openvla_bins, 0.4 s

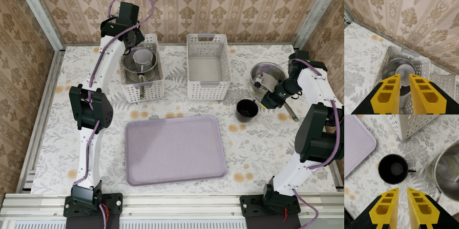R 348 -50 979, -32 31 90, 55 -71 44, 15. L -163 -291 1013, -7 -22 97, 87 -49 -4, 17. Camera 956, 0 -48 -88

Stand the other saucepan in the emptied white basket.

155 114 138 124 158 173 41 128 128 128 128 128 128 42
